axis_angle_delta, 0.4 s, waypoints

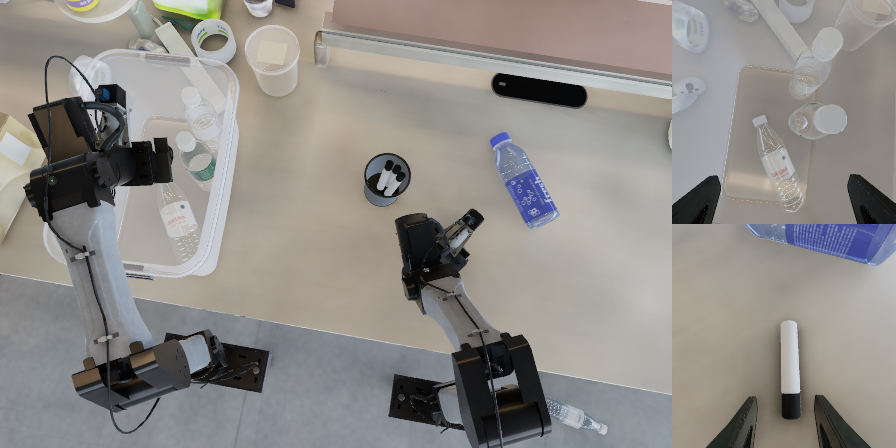R 319 -194 35, 57 -39 -72, -58 -82 -1, 42. L 313 363 265, 51 4 -86, 19 -98 6, 92. Camera 60 -4 1064, 24 4 -97, 17 -98 0

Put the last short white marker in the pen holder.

right position: 0.1 -0.5 -2.5; rotation: -0.94 0.31 -0.11 0.6; gripper: 4.3
left position: 0.0 0.0 0.0; rotation: 0.26 -0.90 -0.36 0.1; gripper: 9.2
